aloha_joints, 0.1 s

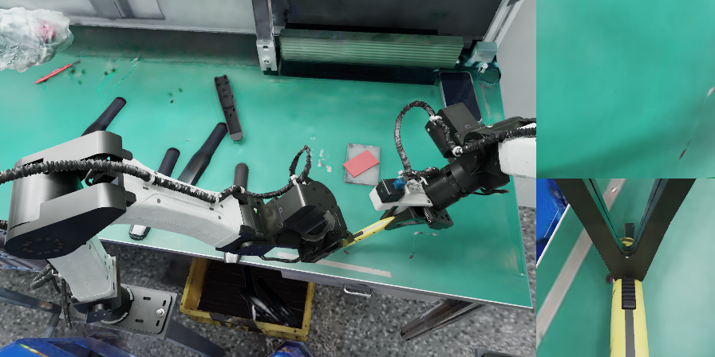R joints 30 103 62 -44 -43 -81, 217 -106 77, -29 62 -73, 91 41 -2, 14. L joints -65 105 48 13 1 -90, 188 -39 48, 29 -66 -69, 30 -62 72, 0. Camera -83 -2 717, 48 17 -86, 19 -98 -9
[-1.129, 1.829, 0.831, 0.233, 0.016, -1.574, 0.00, 0.529, 1.799, 1.077, -0.772, -0.747, -1.422, 0.15]

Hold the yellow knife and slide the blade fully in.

[-1.129, 1.829, 0.833, 0.231, 0.016, -1.574, 0.00, 0.535, 1.802, 1.081, -0.771, -0.773, -1.441, 0.00]
